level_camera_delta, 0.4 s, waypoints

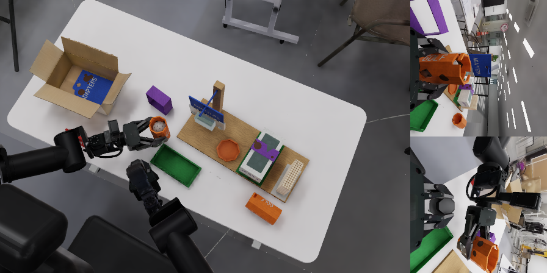R -219 1245 295, -38 57 73, 89 -1 46, 34. L -143 1229 418, 96 9 27, 27 0 -96, 56. Camera 1340, 0 95 31, 100 0 0

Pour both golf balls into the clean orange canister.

R475527520499504501466 L500500500500500500493
